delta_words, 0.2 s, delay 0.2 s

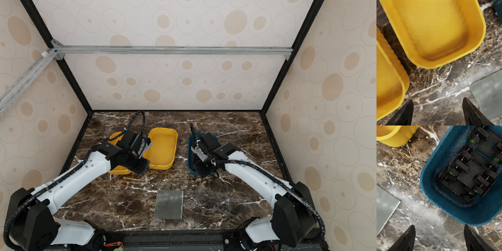R 80 742 380, -20 94 27, 82 1 57, 62. L -197 733 394, 18 92 34, 88 0 -48, 62. Camera 866, 1 76 65, 100 -2 0

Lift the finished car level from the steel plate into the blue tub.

R left 2 up 10 away 6 tipaway 3 cw 1 tipleft 1 open 1 L right 0 open 1
